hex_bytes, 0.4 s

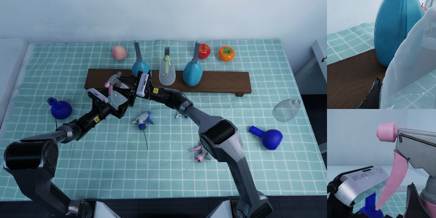R -182 637 406, -96 -20 20, 21 -4 98, 33. L -190 732 407, 61 21 77, 79 -1 -62, 85. Camera 857, -2 90 43, 100 2 0

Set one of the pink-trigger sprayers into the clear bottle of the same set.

7F27F97FB800800800FFF7FD8078098008008008D8
